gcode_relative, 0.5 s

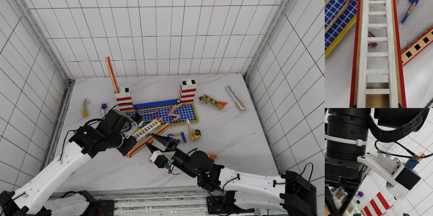R 186 26 292, 57 81 12, 58 -50 64, 39. L 224 110 212, 34 -37 -87, -71 -71 2, 31. Camera -99 -2 933, 55 -2 -83, -4 -100 0

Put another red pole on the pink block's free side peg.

T1 G91 G1 X30.8 Y-11.2 Z42.1 A8.6 B18.2 C-0.6 S38.6
T2 G91 G1 X25.4 Y9.5 Z43.2 A3.7 B-15.7 C-2.4 S0.0
